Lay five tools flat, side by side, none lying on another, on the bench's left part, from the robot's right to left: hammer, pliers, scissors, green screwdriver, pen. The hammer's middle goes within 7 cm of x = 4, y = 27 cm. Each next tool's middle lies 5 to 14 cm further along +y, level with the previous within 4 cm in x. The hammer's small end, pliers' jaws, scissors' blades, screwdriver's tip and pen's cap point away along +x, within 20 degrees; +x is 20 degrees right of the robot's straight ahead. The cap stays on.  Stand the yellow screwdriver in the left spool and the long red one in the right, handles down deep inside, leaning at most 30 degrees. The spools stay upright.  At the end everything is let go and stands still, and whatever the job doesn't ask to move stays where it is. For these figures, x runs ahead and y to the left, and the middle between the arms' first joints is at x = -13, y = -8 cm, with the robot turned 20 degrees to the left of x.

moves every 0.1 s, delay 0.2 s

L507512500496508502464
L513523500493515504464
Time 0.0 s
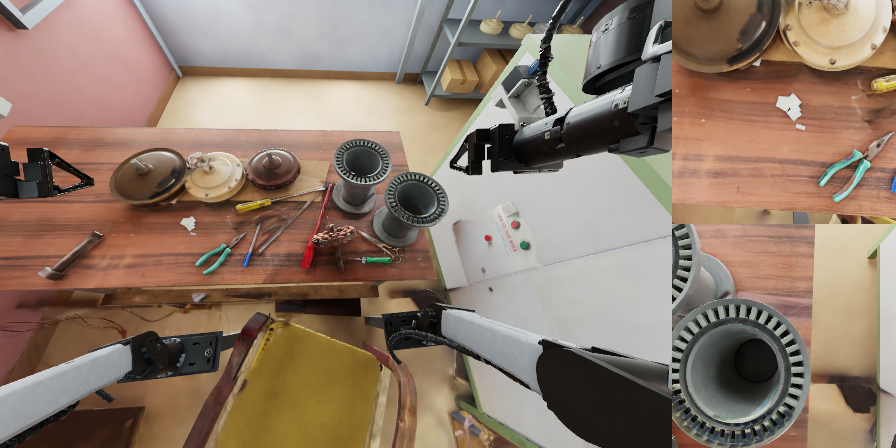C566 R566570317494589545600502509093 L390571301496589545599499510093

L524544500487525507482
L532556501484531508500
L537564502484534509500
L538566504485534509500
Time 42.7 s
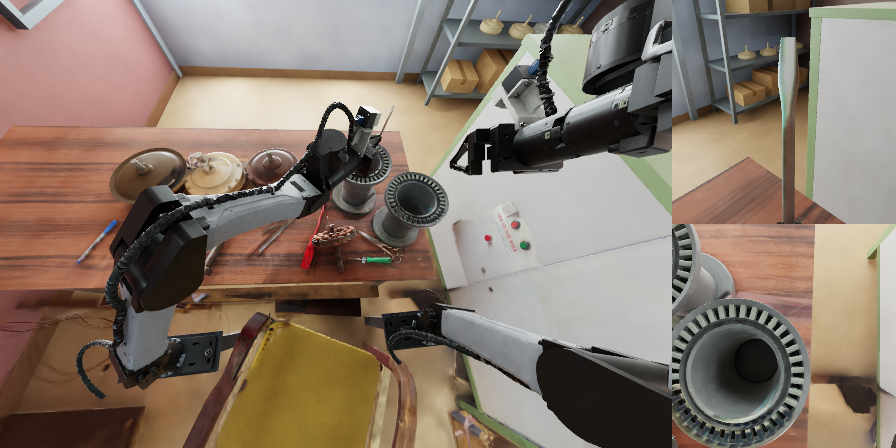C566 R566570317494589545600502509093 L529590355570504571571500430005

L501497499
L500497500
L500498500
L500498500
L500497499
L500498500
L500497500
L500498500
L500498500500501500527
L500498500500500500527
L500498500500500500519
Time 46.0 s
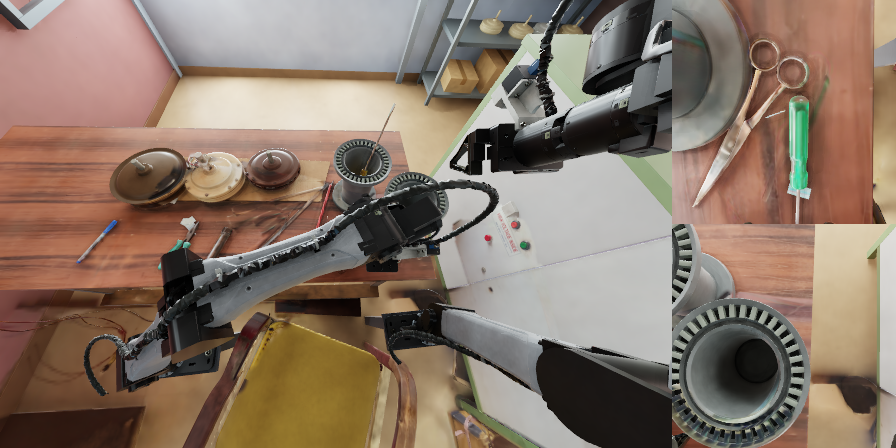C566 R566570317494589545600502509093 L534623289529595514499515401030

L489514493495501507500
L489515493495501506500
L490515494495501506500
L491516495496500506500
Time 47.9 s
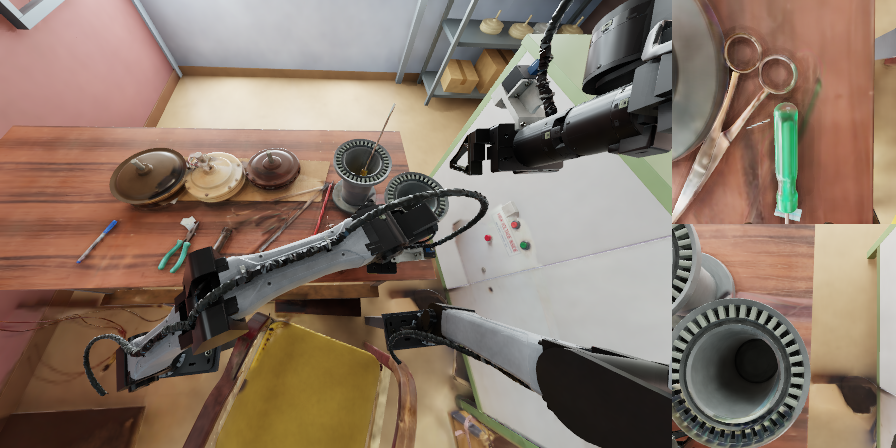C566 R566570317494589545600502509093 L534632289526596510498511401030

L509520502501500499500
L509513502501500498500
L508506501
L508501501
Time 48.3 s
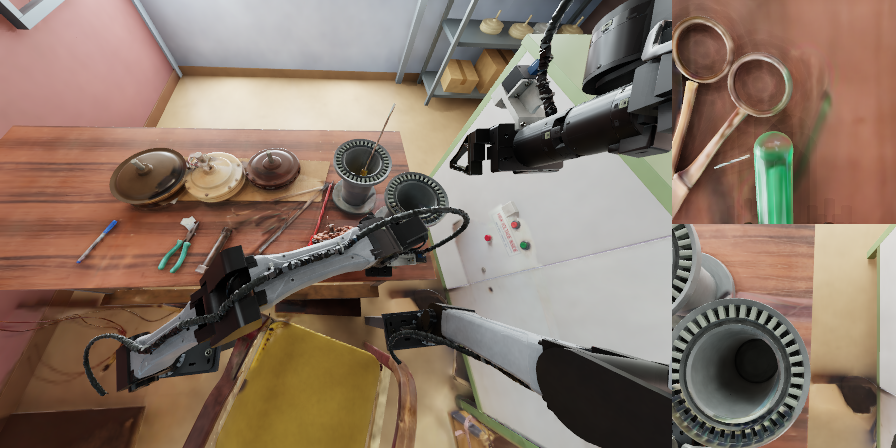C566 R566570317494589545600502509093 L535645289523597509498510400030

L507500501
L506500500
L505500500
L505500500
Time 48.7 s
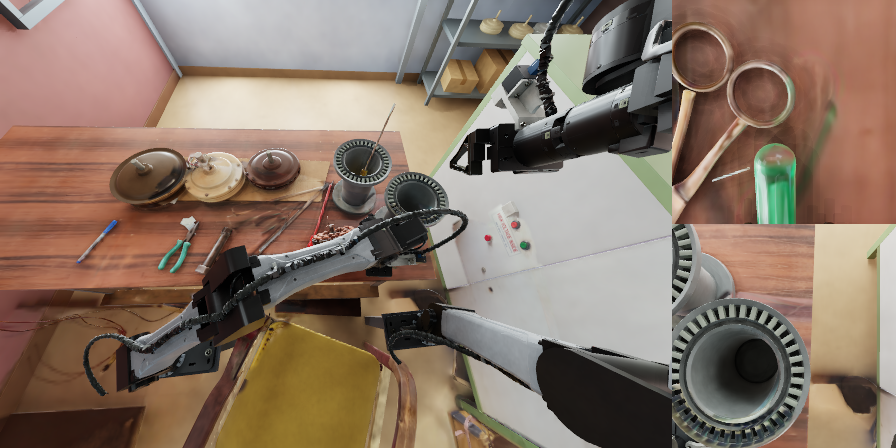C566 R566570317494589545600502509093 L536645289524597509498510401030

L505500500
L504500500
L502500499
hold
hold
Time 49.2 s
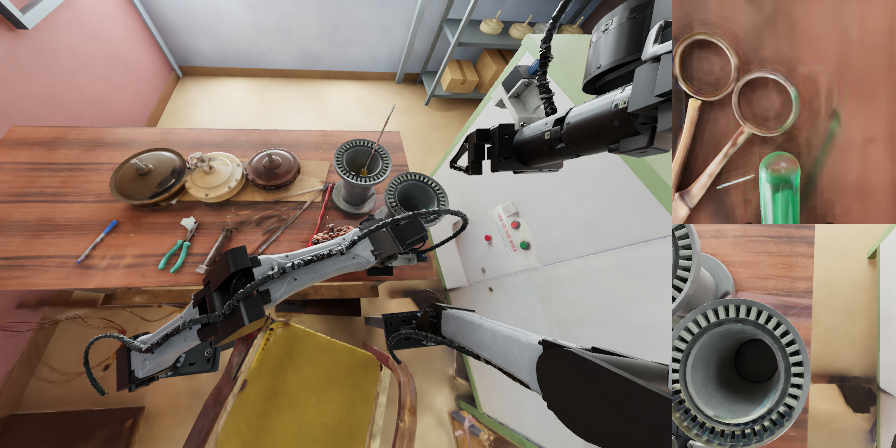C566 R566570317494589545600502509093 L537645290525596510498511401030

L501500500500499500469
L501500500500499500469
L499493500501499501488
L496488499501498501488
L496474498504496500488
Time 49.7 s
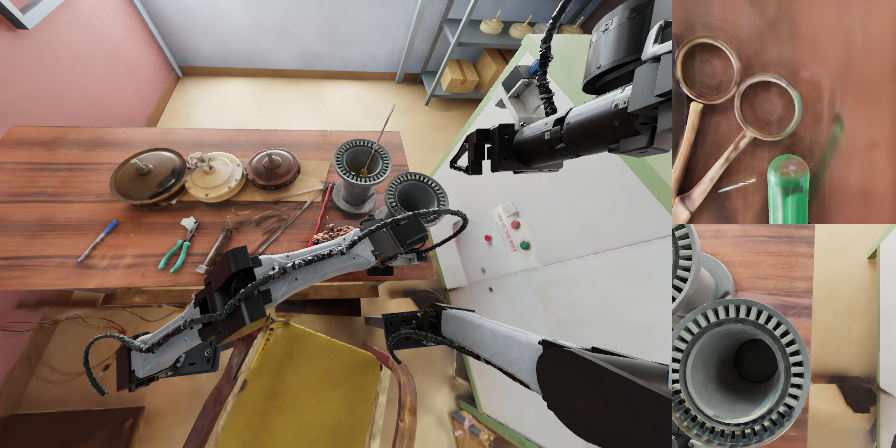C566 R566570317494589545600502509093 L537646290525596510499511401012

L496461497507493499490
L484439497511486497490
L473418497513480494490
L453404500513474493490
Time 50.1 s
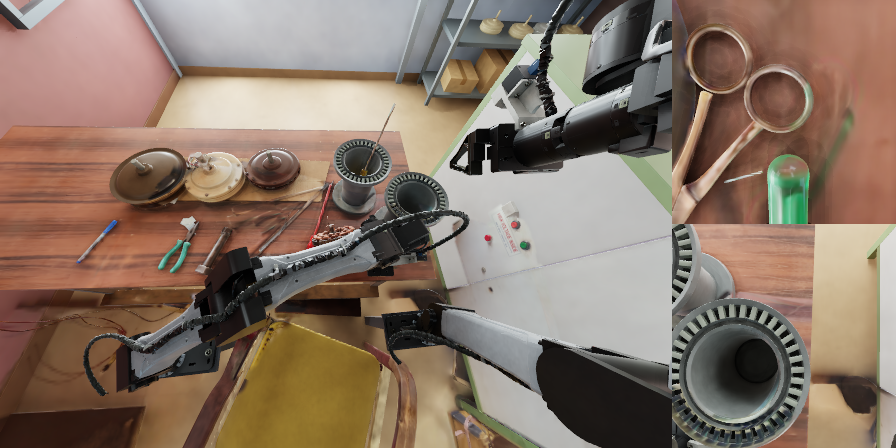C566 R566570317494589545600502509093 L536645290522597514503513401012

L442402506514470492490
L427419508510465495490
L417437506506461498490
L410458507500457499490
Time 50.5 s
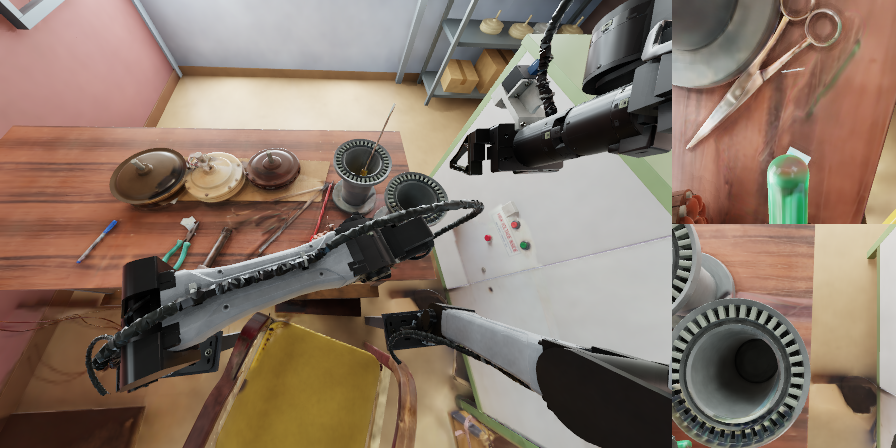C566 R566570317494589545600502509093 L523621288522593529525523406012

L405470509497454499490
L403481511494451497490
L405488510493451494490
L406495509493450492490
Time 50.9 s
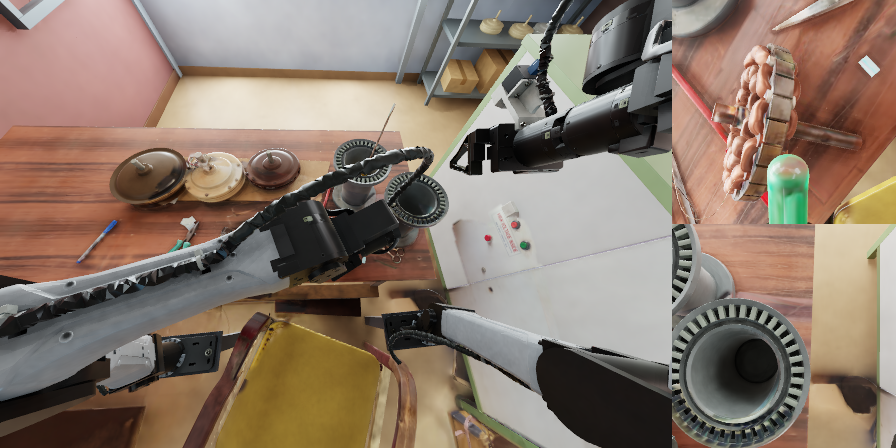C566 R566570317494589545600502509093 L499609290510593535561522424012

L408500507493450491490
L409503504495448491490
L409505502496446492490
L409507500498443493490
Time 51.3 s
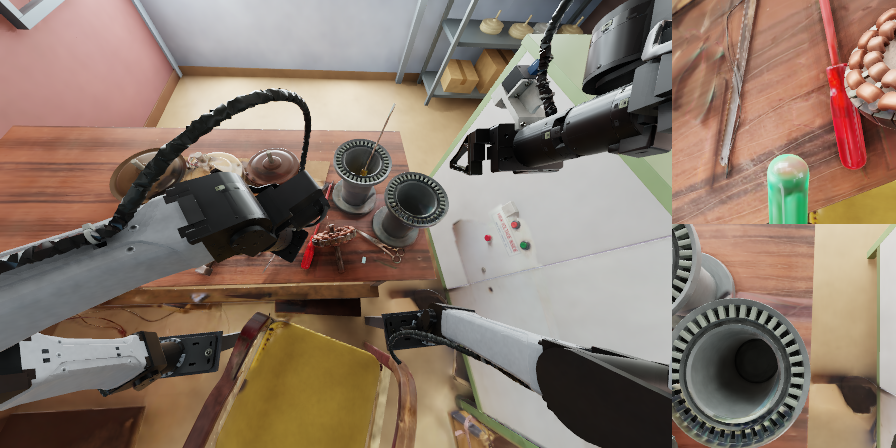C566 R566570317494589545600502509093 L470610295498595530592514463012

L409508499499441494490
L409509496500438496490
L410510495501437497490
L411511493501435499490
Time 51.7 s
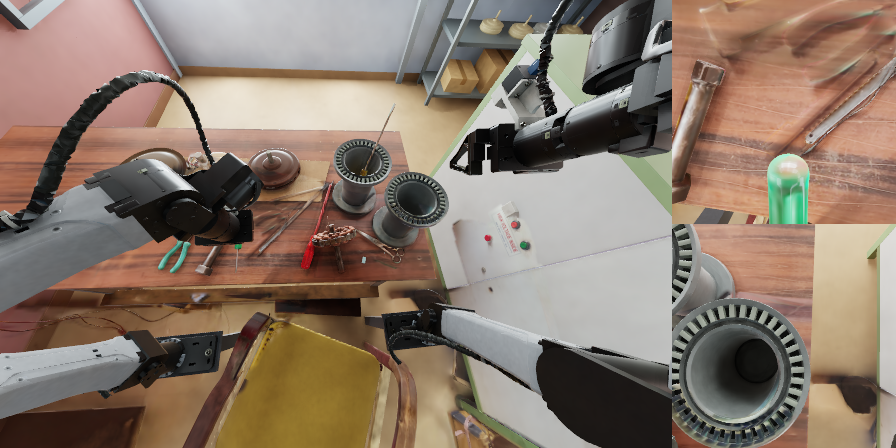C566 R566570317494589545600502509093 L441614297487596523597508522012

L412513491500434500490
L413513489499433501490
L414516488498432502490
L415520486495432502490
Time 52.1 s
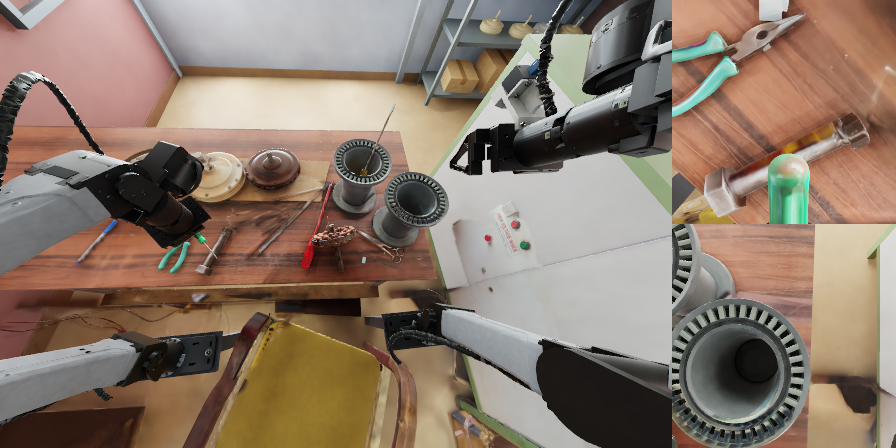C566 R566570317494589545600502509093 L413618299478597511560505580012

L417519486495432501490
L419516488497431502490
L423514488497430502490
L427519486496430501490
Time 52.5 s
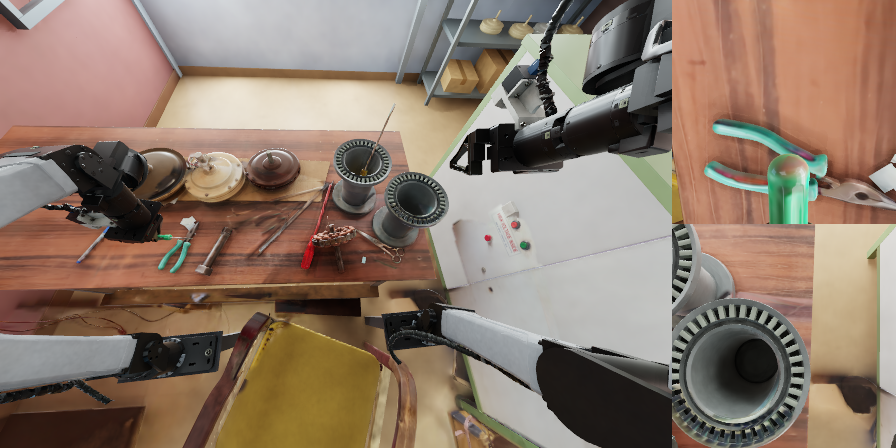C566 R566570317494589545600502509093 L384626298477597489490509599012

L430522484495430500490
L442528485496443499490
L453531488497456499490
L478525488496475497490
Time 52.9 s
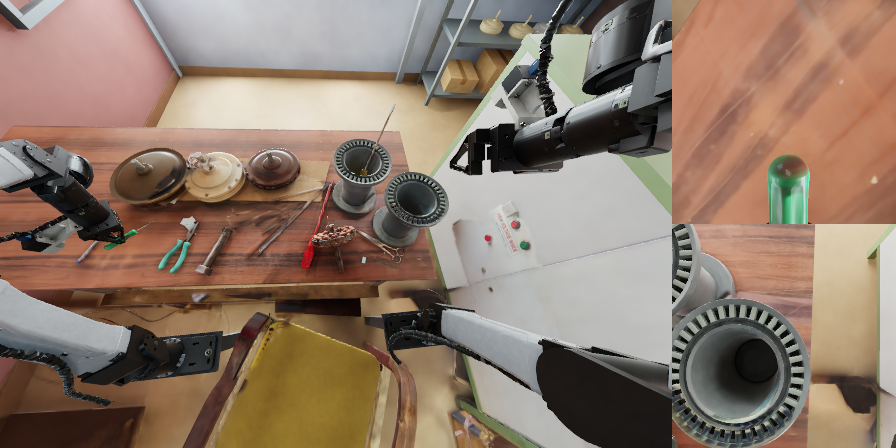C566 R566570317494589545600502509093 L356636298489596476426508567012

L493517489495489497490
L503505490496496497490
L505498491497499498490
L505495492497499498490
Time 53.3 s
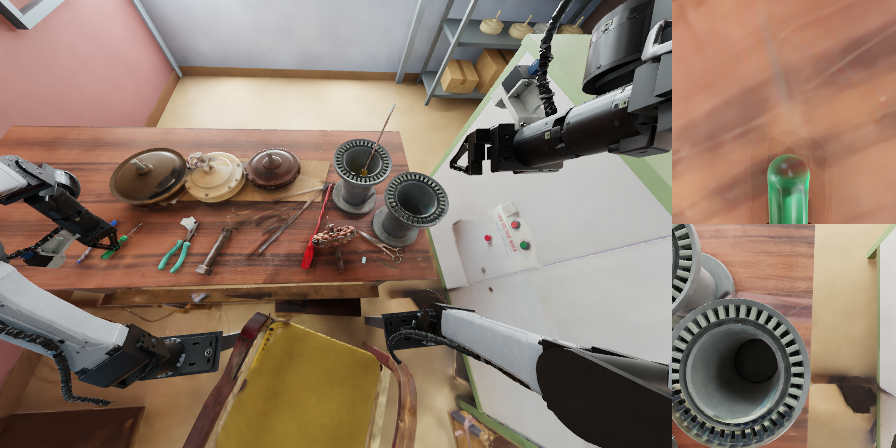C566 R566570317494589545600502509093 L346646296497596472411510544012

L505495491497500498490
L506495490496500498490
L506495490496500497490
L506495490496500497490
L505495491497500498490
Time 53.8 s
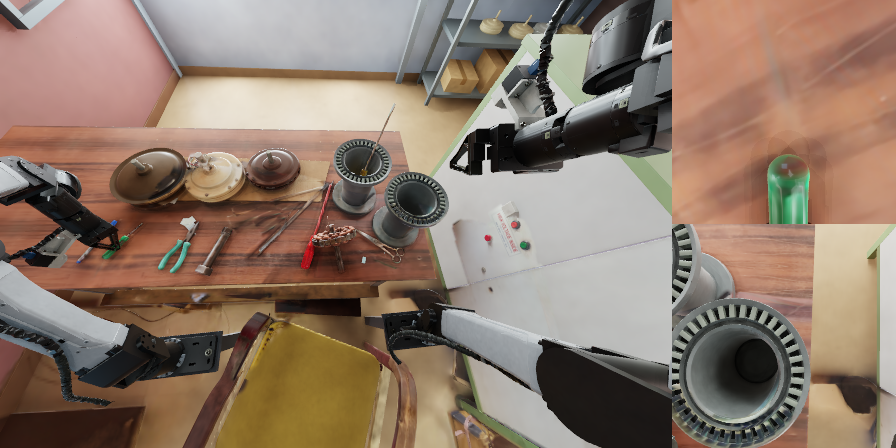C566 R566570317494589545600502509093 L346646296497596472410510543012

L504496494
L502497496
L501497497
L500497498
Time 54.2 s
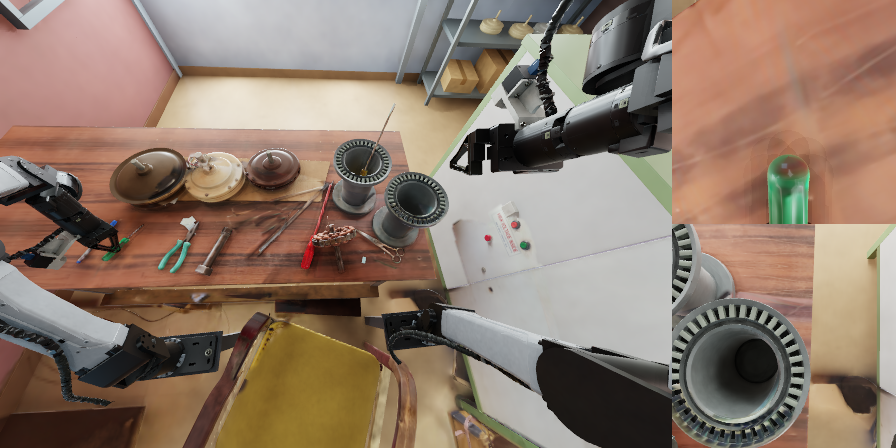C566 R566570317494589545600502509093 L347646295499595470411513543012

L500498498
L499498499
L499498500
L498497501
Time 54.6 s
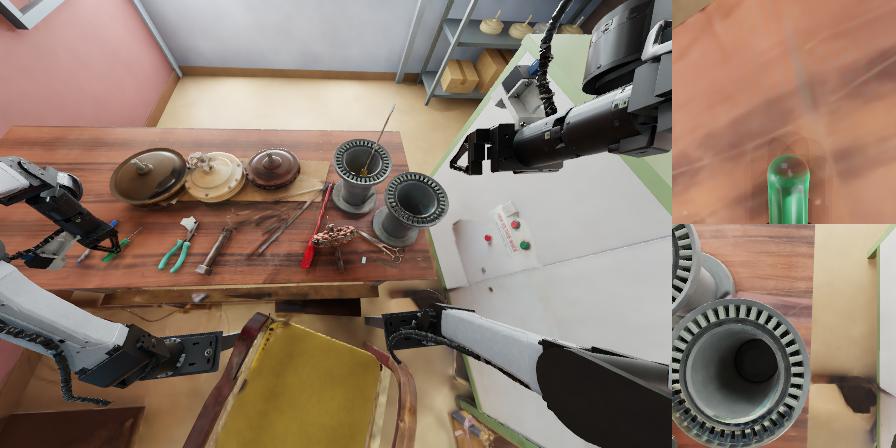C566 R566570317494589545600502509093 L348646294500595469411514543012

L498497501
L499498501
hold
hold
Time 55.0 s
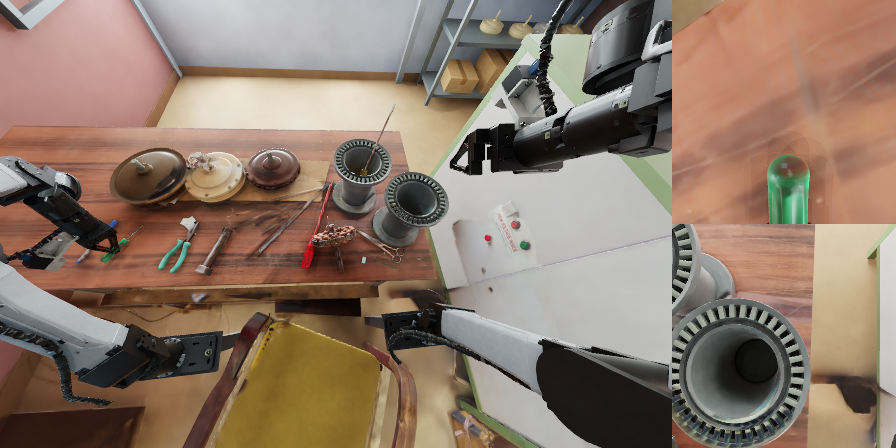C566 R566570317494589545600502509093 L348645294499595469411513543012

hold
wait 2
R500500500500500500460 L499501501500500500518
R500500500500500500460 L499501501500500500518
R500500500500500500460 L499501501500500500515
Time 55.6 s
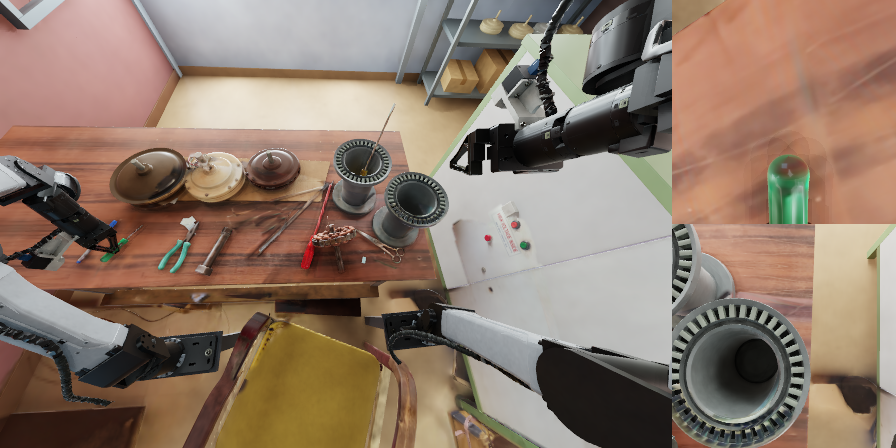C566 R566570317494589545600502509084 L347645294499595469411513543013

R500500500500500500471
R500500500500500500481
R500500500500500500495
hold
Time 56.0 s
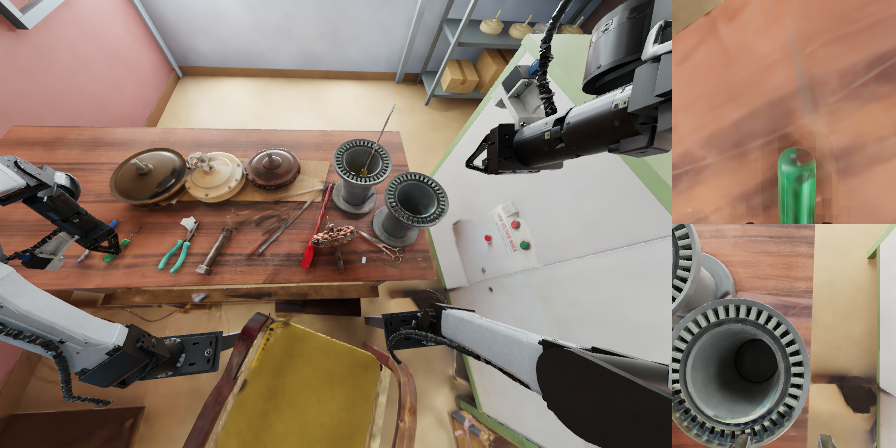C566 R566570317494589545600502509028 L347645294499595469411513543029

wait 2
R494506502499506497500 L500495500499503499500
R488512505498513494500 L501489499498505499500
R469523505496515491500 L498483502499523499500
R457529504495517489500 L495479505500540499500
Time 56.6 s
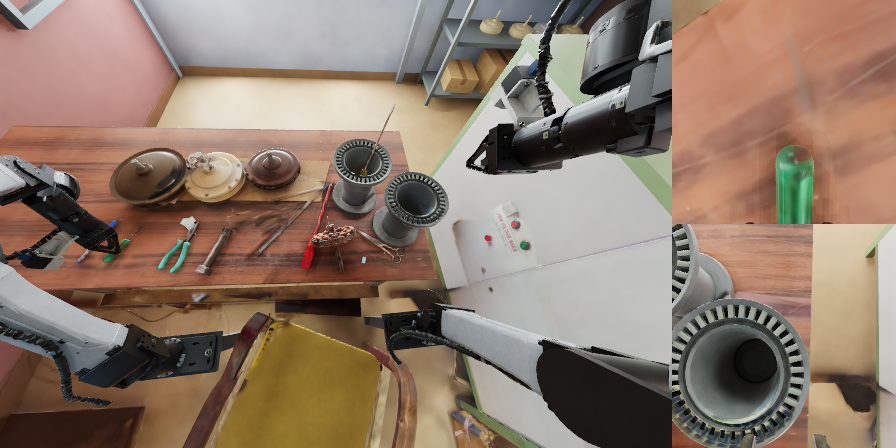C566 R565571317496589545600501508026 L347644294499595470411513543029

R447534501494515489500 L493480510502560500500
R443538501494515489500 L492483514504573501500
R442541499493513489500 L500488514504578501500
R441541498493512489500 L506490514504579501500
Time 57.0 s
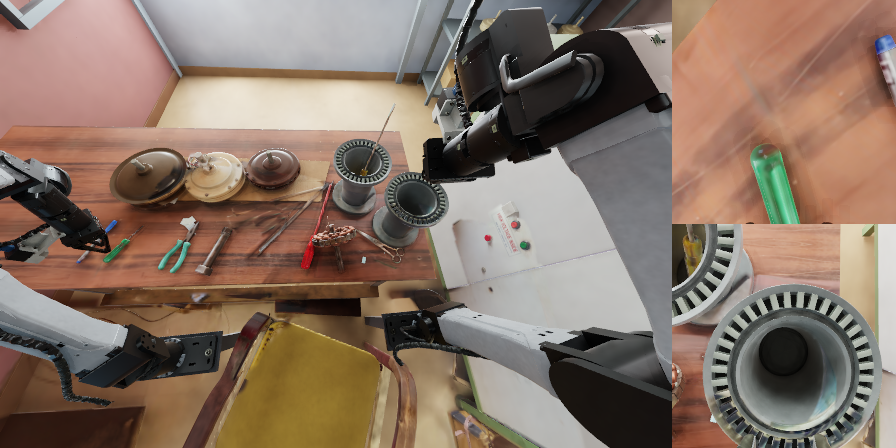C566 R546580316505593537600493505026 L345640295490596473431513571029

R442542499494511489500 L521483512504577501500
R442539502495511489500 L535475512505576501500
R443537508498510489500 L554462512507575500500
R444537513499510489500 L567455511508575498500
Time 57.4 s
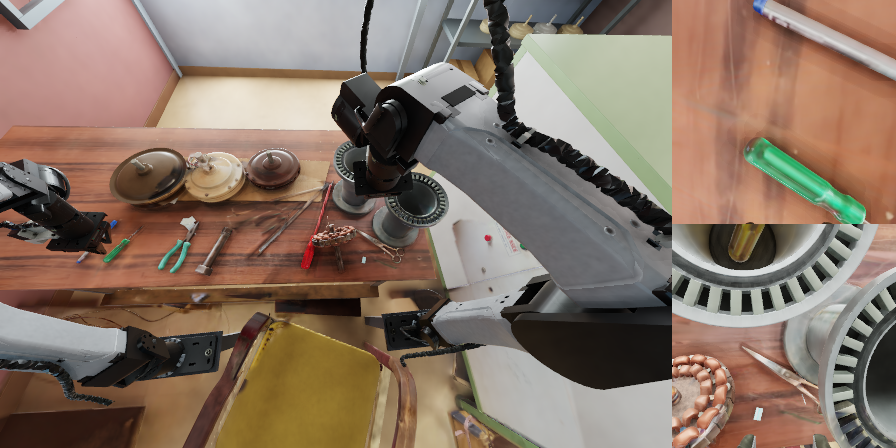C566 R522596316516595526598483503026 L350636294479597487496512599029

R449540521501511491500 L573452510508574497500
R452543528504513492500 L575453507507574497500
R463544537508517497500 L574459503505571497500
R471544543512520501500 L573463501504569497500
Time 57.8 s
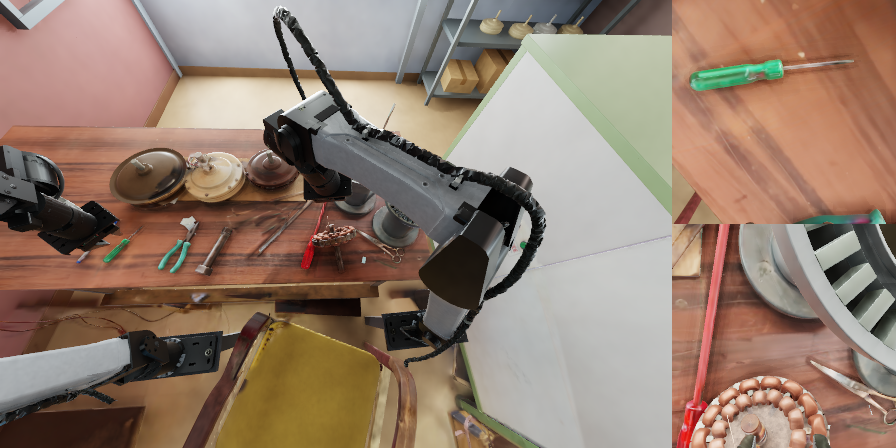C566 R500610321524594522597476497026 L369620296478597512563505578029

R488534533510516500500 L554470506505549498500
R498524524507511498500 L536472513508531499500
R505511514505506497500 L519480514508516499500
R507503511504504497500 L511487512507510499500
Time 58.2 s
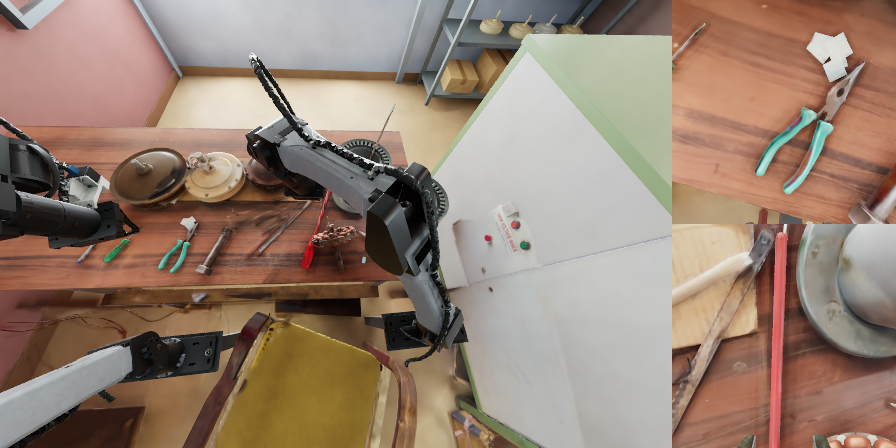C566 R490624331526593524596478482026 L387608296491597524595502530029

R507501507503503496500 L508491510505507499500
R507501505502502496500 L507492510506505499500
R507501505502502496500 L507492510506504499500
R507502504501502495500 L507493511506504499500
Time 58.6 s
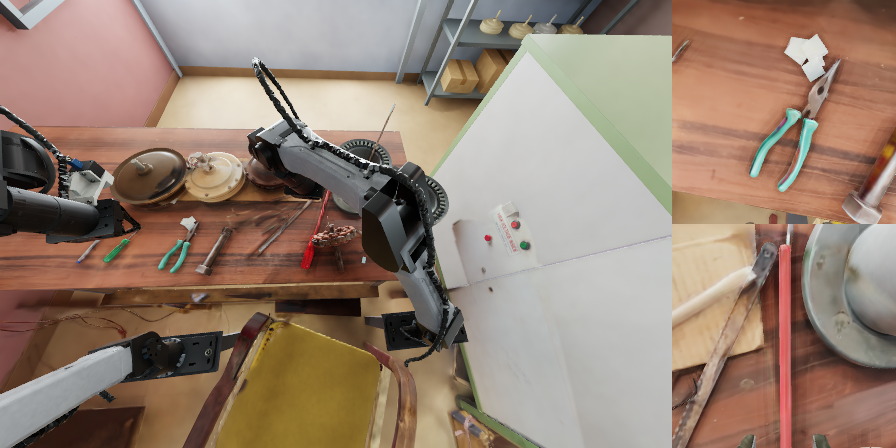C566 R489626333526593525595479478026 L389606296493596526597501523029

R507503503501501496500 L505493510506504499500
R506503501500501496500 L502494509505502500500
R506502499499500497500 L501495507504501500500
R504502497 L500497504
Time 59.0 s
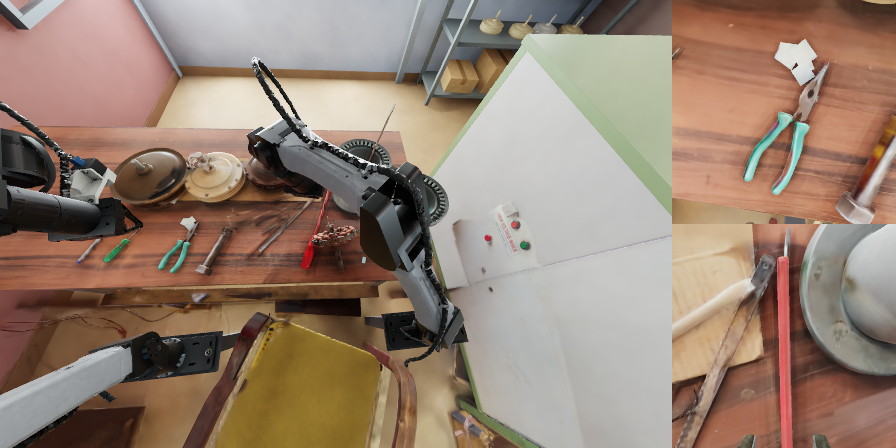C566 R490626334528592527595478477026 L391605298495596529598500520029

R502502498 L500499502
R501502498
R501502499
hold
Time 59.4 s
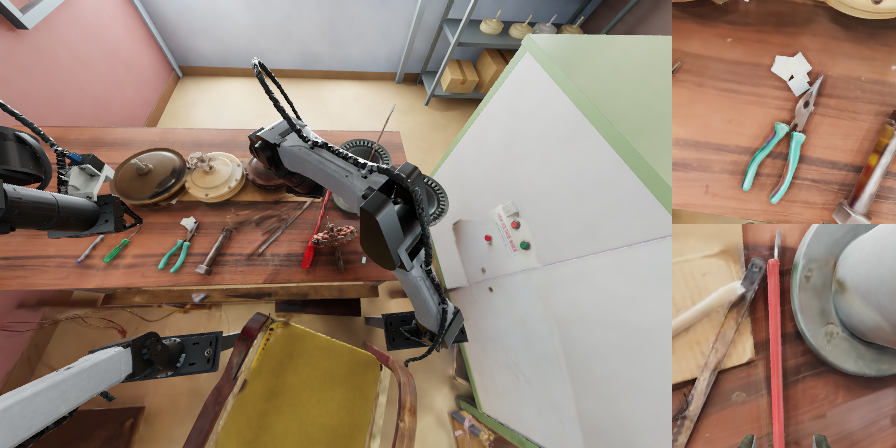C566 R491626334530592527594476477026 L391604299495595532598499519029

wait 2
R496508500498499502500
R492516500496497505500
R489529501492497510500
R486539502488497515500
R491538504488500518500
R495534505489502519500
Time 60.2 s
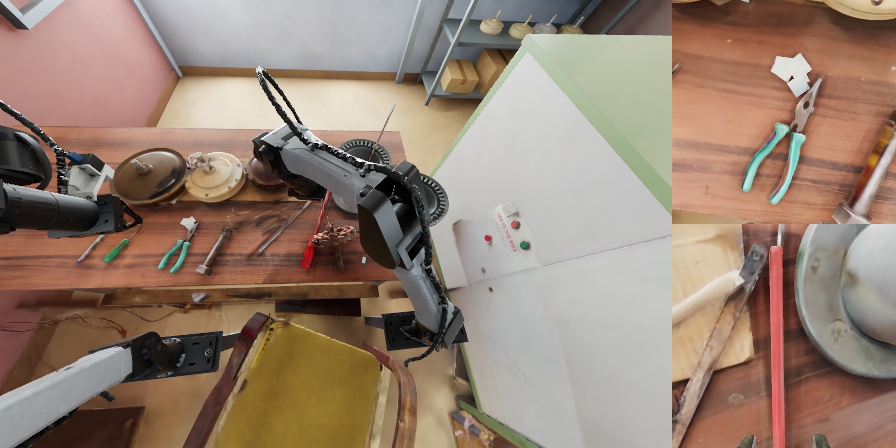C566 R491631334528593522595477478026 L391604299495595532598499519029

R497525505494501515500
R495516507498500512500
R493510504501499508500
R494508502500499505500
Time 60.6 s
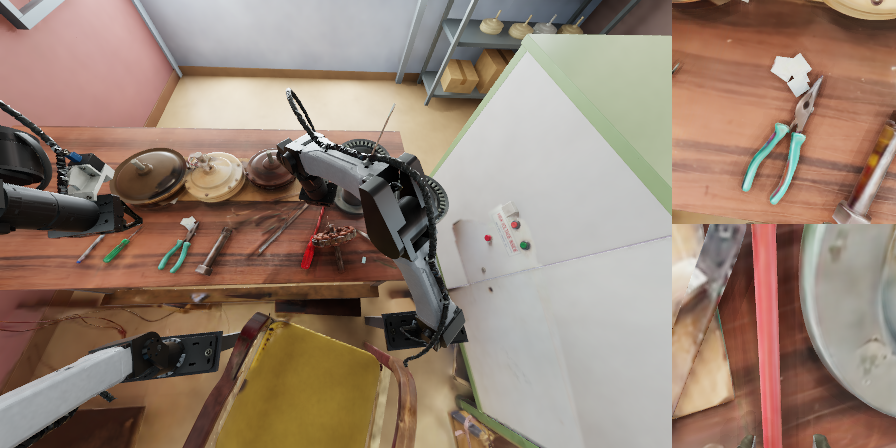C566 R496643334520598509596483476026 L391604299495595532598499519029

R493504500500499504500
R492503500500499504500
R492503499500499504500
R492503499500498504500
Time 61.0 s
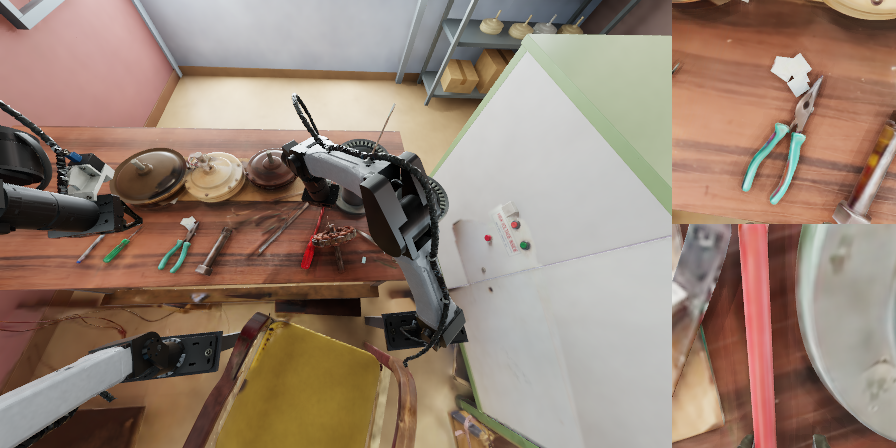C566 R496646335519598509596484476026 L391604299495595532598499519029

R492503499500498504500
R492503499500499504500
R492503499500499504500
R493503499500499504500
R494503499500499503500
R494503499499499503500
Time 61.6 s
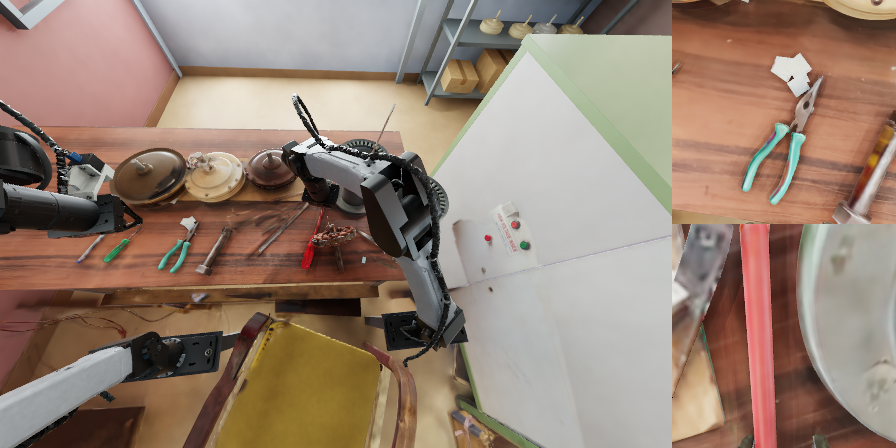C566 R496646335518598509596485476025 L391604299495595532598499519029

R494503499499499503500
R494503499499499503500
R494503499499499503500
R494503499499499503500
R494503499
R494503499
R494503499
R494501499499500503475
R494500499499500503475
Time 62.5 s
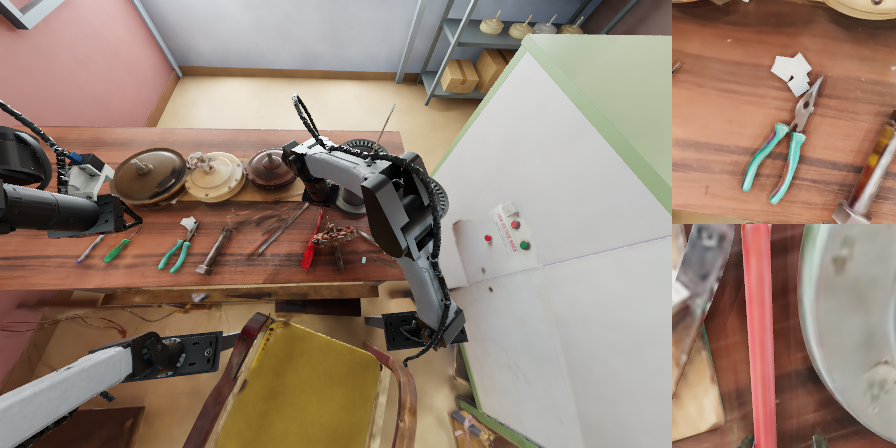C566 R496646335518598510596485477025 L391604299495595532598499519029

R498495497499503500492
R499492496499506499493
R497487497500507499493
R496483499501508498493
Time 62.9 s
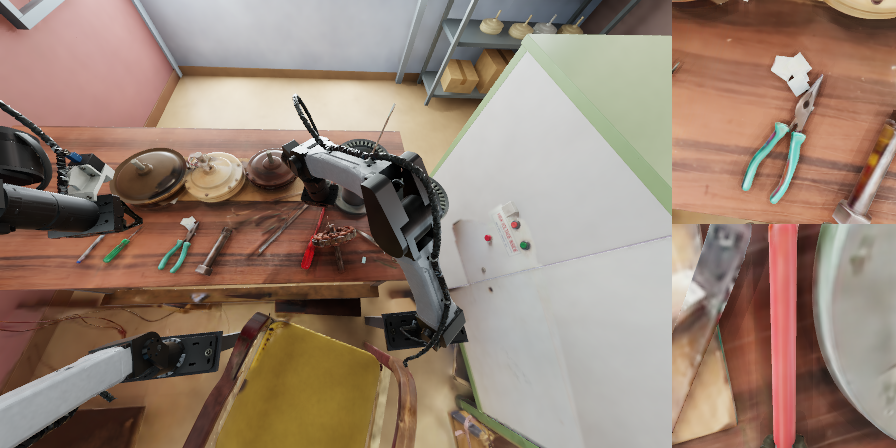C566 R495646335516598510596487476008 L391604299495595532598499519029

R492480499502505498493
R489479497502502497493
R484479493501498496493
R480479492500496495493
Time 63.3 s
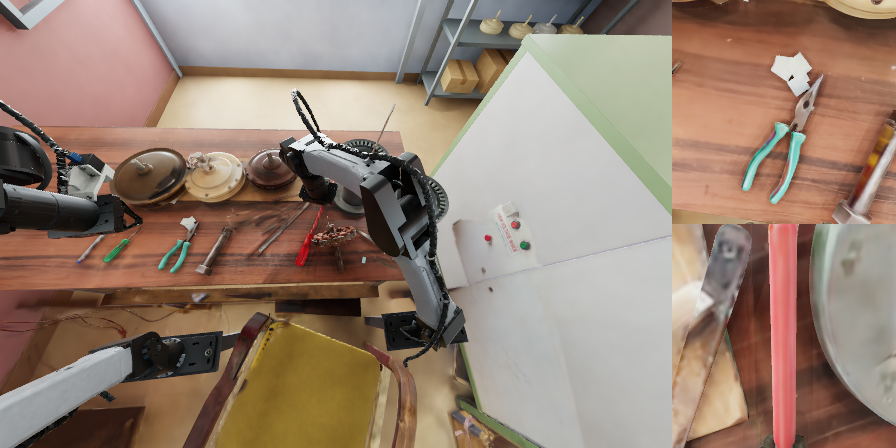C566 R494644336516598510595488471008 L391604299495595532598499519029

R477463493505491496493
R477448494510486498493
R485425493518483500493
R490403496524480504493
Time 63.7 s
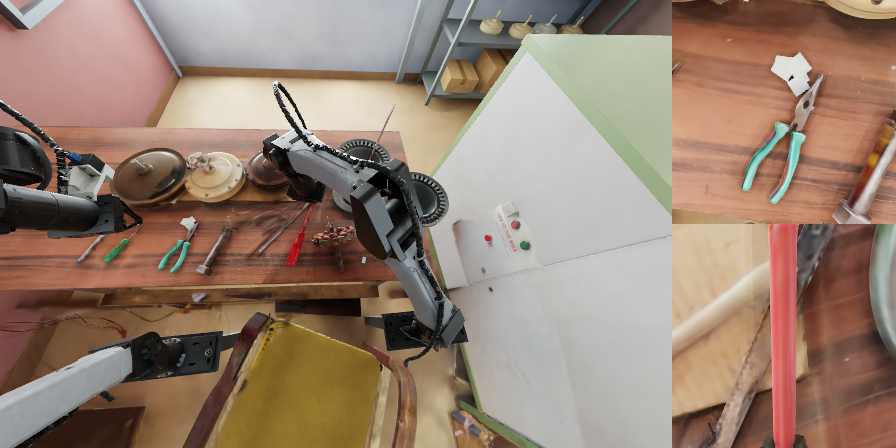C566 R485639335516598514596488476008 L391604299495595532598499519029

R504382500531480508493
R512375506536481510493
R525382507537483509493
R529392508537484508493
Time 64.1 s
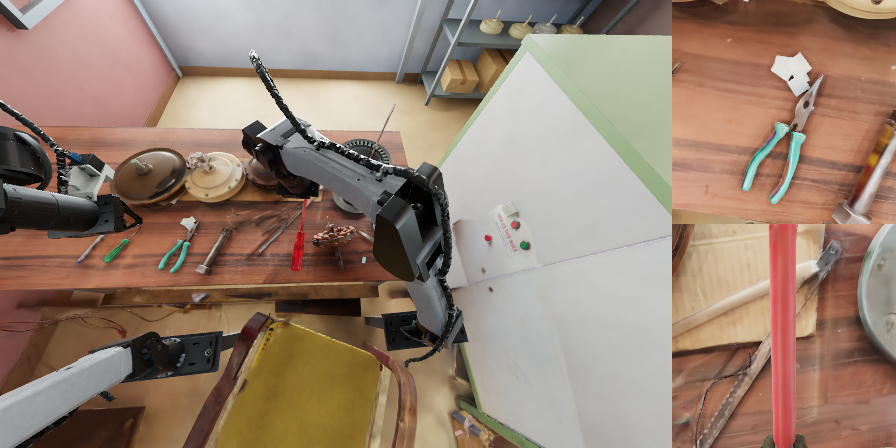C566 R483618331508594533600494493008 L391604299495595532598499519029

R533399507537485508493
R535399507537486509493
R538397507538488510493
R540394507538489512493
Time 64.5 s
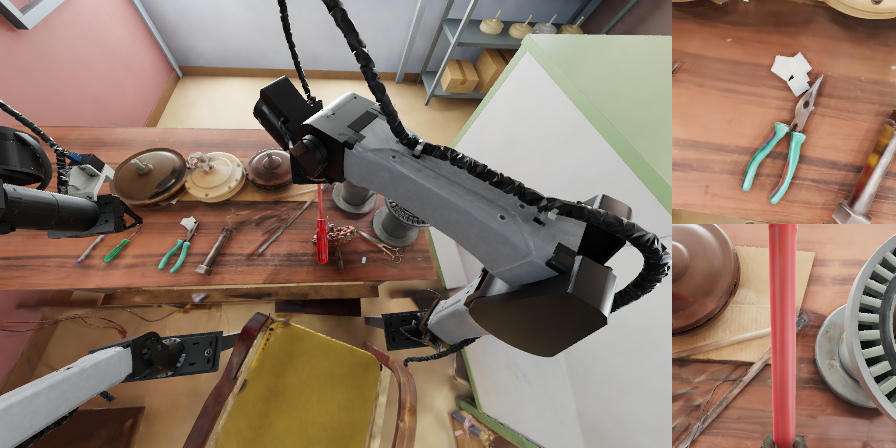C566 R493591329493580559599501511008 L391604299495595532598499519029

R541395504538489512493
R540396501537489513493
R540396497538489513493
R540396494539489514493
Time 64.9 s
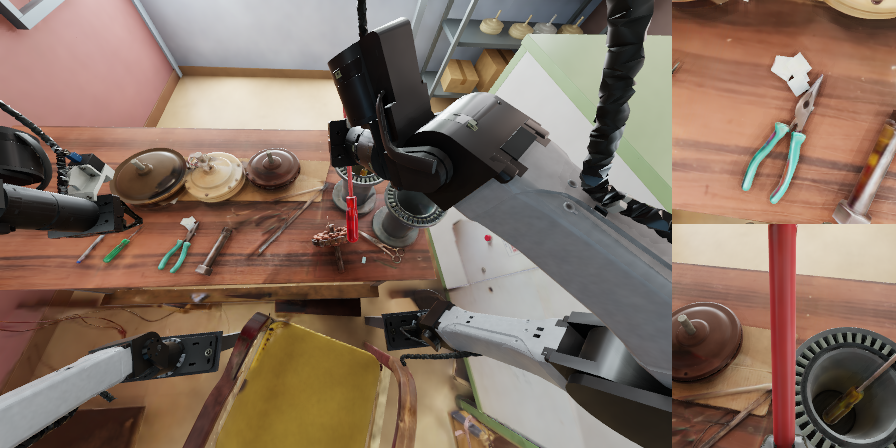C566 R508566330479557579597505522008 L391604299495595532598499519029

R549400489543493512493
R557403483546497511493
R563418476547503507493
R566428470548507503493
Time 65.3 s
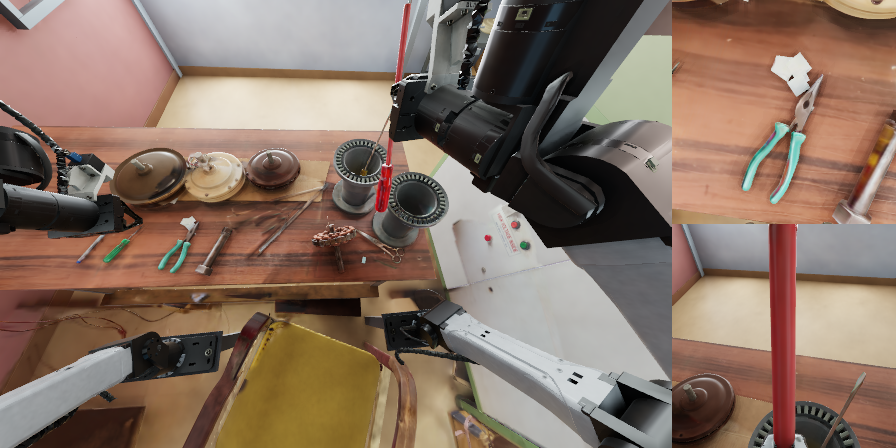C566 R526545330472528592596507527008 L391604299495595532598499519029

R553455474535509501493
R542475479523509500493
R519476485515504500493
R507475488512500501493
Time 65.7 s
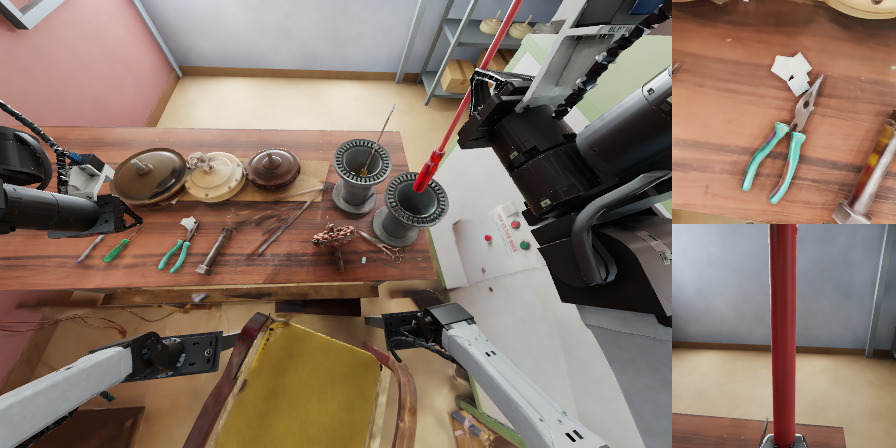C566 R549538326485500599599502515008 L391604299495595532598499519029

R501468488512499501493
R501467488512499501493
R501468488512500501493
R501468488512500501493
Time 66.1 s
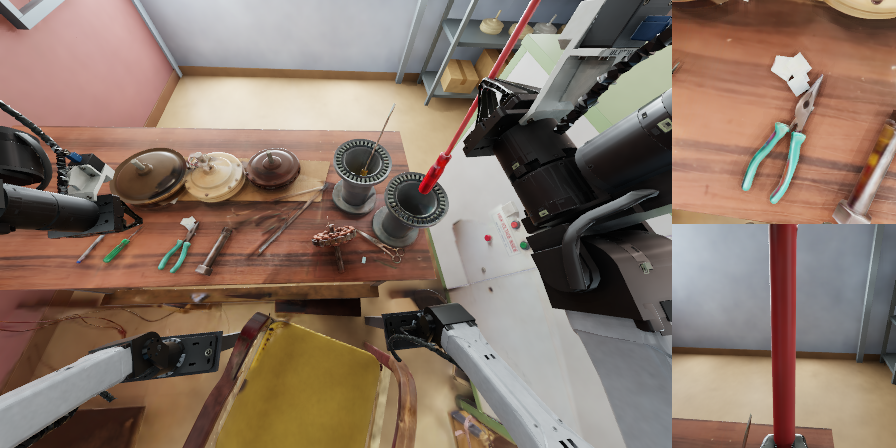C566 R551540325486498599599501514008 L391604299495595532598499519029

R501470489511500501493
R501476491509500501493
R501483495506500501493
R500490498503500501493
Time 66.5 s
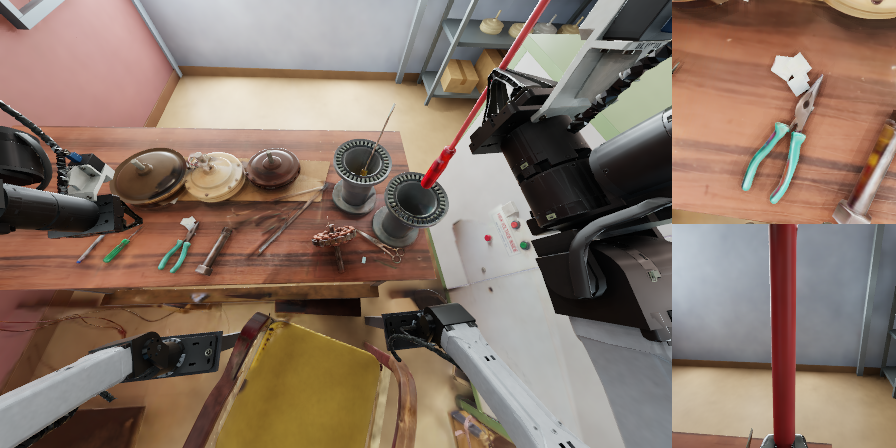C566 R552536323486492599599500514008 L391604299495595532598499519029

R500496499
hold
R500503501
R500503501
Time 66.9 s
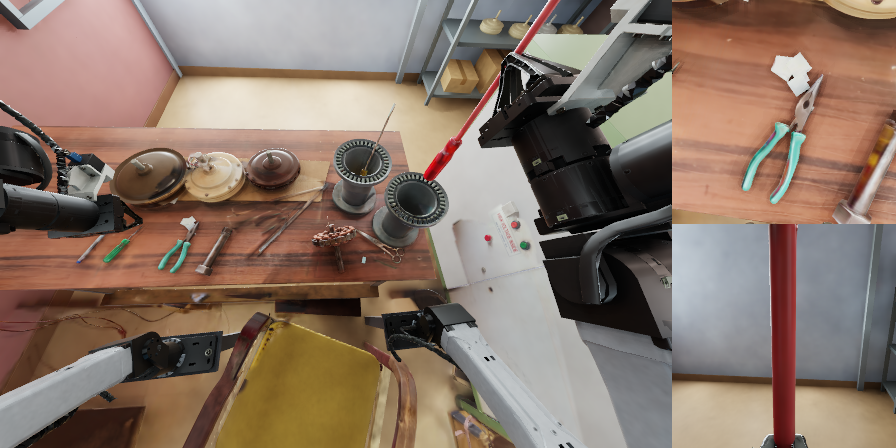C566 R552532322486487598599500514008 L391604299495595532598499519029

R500503501
R500503501
R500503501
R500503501
R500503501
R500503501
R500502500
R500509501500500500493
R500516501502500500493
R499534504
R499547505500500500493
R499554507499500500493
R500553507499500500493
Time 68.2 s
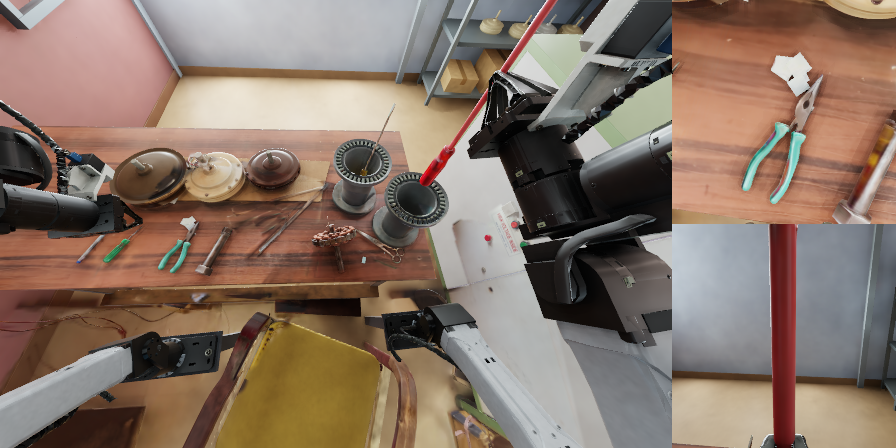C566 R552539323486488598599500514008 L391604299495595532598499519029

R499553508498500500493
R499552509498500500493
R499551510498500500493
R499551511497500500493
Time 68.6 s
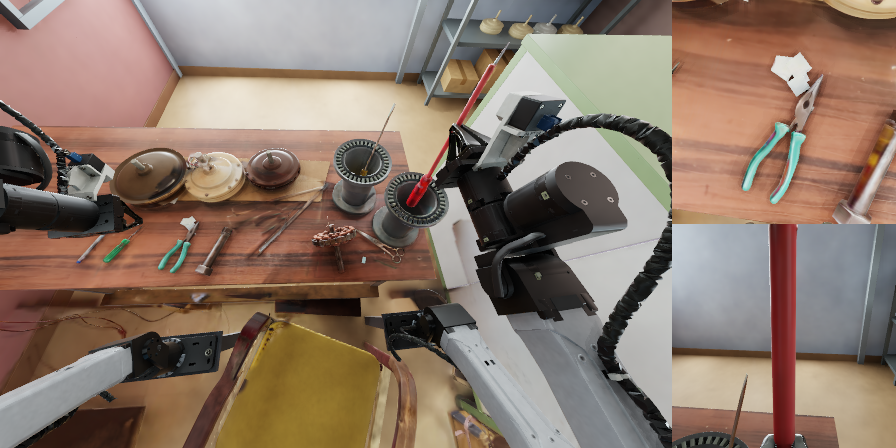C566 R551560326486496599599500514008 L391604299495595532598499519029

R499547511498500500493
R498544511499500500493
R499540508497500500493
R499537505495500499493
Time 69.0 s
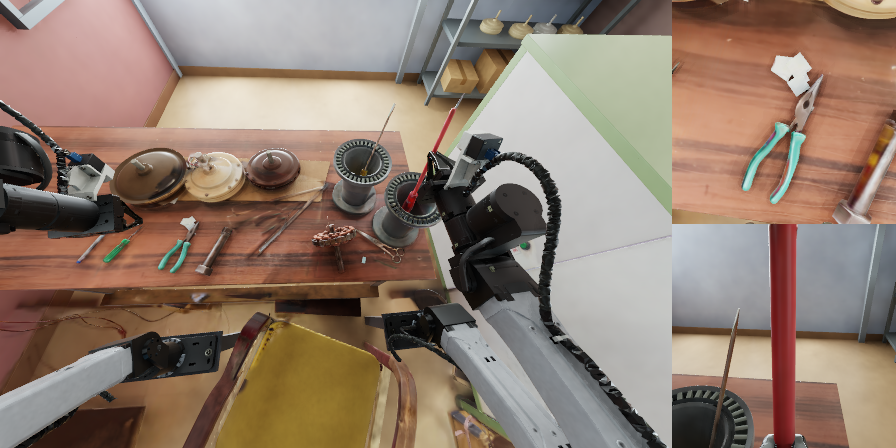C566 R551579329486505599599500514008 L391604299495595532598499519029

R500517501
R500507500
R501502499
R501502499
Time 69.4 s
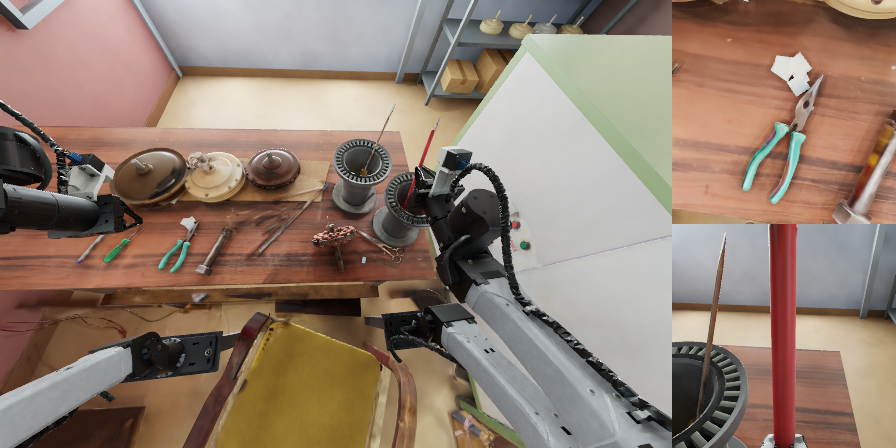C566 R550591331486512598599500514008 L391604299495595532598499519029

R500503499
R500504499
R500504499
R500503499
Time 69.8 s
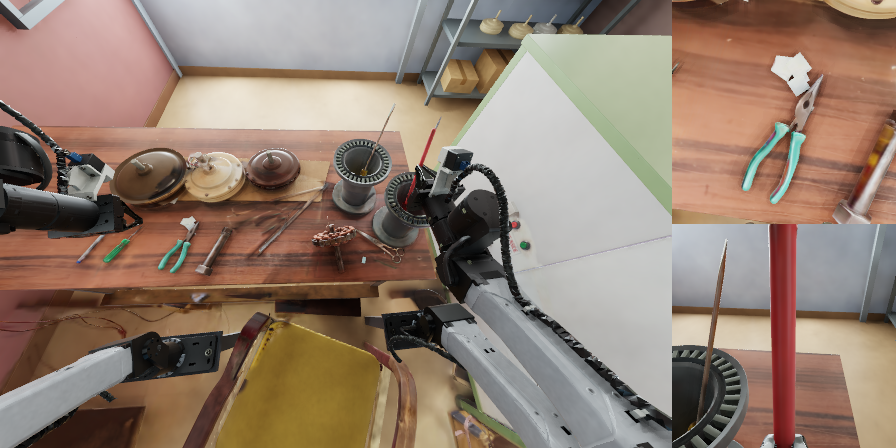C566 R550590331486511598599500514008 L391604299495595532598499519029

hold
hold
hold
R500500500500500500525
